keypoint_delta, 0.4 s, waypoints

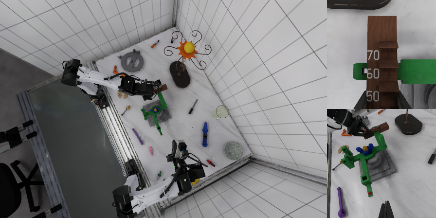R 54 767 -51, -19 50 84, 97 25 7, 0. L -75 874 271, 47 86 21, 39 1 -92, 35. Camera 976, 0 98 17, 100 0 0

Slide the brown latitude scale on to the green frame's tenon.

R500499500500502500500503500 L506497491485500533512500469
